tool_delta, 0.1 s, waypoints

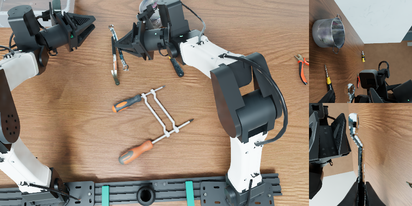R -111 686 425, -94 33 7, 33 94 -4, 8. L -194 669 489, 78 23 58, 24 -97 6, 33. Camera 841, -1 94 34, 100 2 0

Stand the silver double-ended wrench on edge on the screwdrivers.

R474508448476504469492 L507509541521503534499
